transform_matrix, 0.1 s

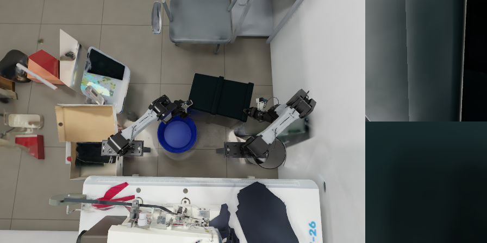R -309 26 339, -39 66 -64, 85 53 3, 81. L -267 422 428, -39 -61 -69, 16 69 -70, 29. Camera 18 -6 1705, -16 0 -99, -2 100 0
right matrix: -0.357 0.848 -0.391 -0.309 0.535 0.529 0.659 0.026 0.766 0.026 -0.643 0.339; gripper: 0.081
left matrix: -0.908 0.165 -0.386 -0.267 0.386 0.691 -0.612 0.422 0.166 -0.704 -0.690 0.428; gripper: 0.029

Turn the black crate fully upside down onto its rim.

right gripper: 0.076
left matrix: -0.914 0.171 -0.367 -0.266 0.371 0.718 -0.589 0.429 0.163 -0.674 -0.720 0.422; gripper: 0.000
